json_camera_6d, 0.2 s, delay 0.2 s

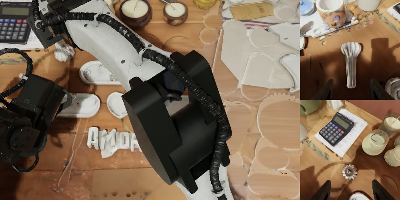R -217 -175 636, -44 -17 88, 78 -56 28, 65. L -311 55 594, -62 -4 78, 53 -75 39, 59. Camera 625, 0 -46 -89
{"right": {"position": [-0.217, -0.175, 0.636], "rotation": [-0.443, -0.810, -0.383, 0.778, -0.560, 0.284], "gripper": 0.065}, "left": {"position": [-0.311, 0.055, 0.594], "rotation": [-0.575, -0.658, -0.486, 0.533, -0.752, 0.387], "gripper": 0.059}}

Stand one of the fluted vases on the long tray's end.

{"right": {"position": [-0.222, -0.168, 0.659], "rotation": [-0.447, -0.811, -0.379, 0.774, -0.563, 0.291], "gripper": 0.063}, "left": {"position": [-0.311, 0.055, 0.594], "rotation": [-0.575, -0.658, -0.486, 0.533, -0.752, 0.388], "gripper": 0.058}}
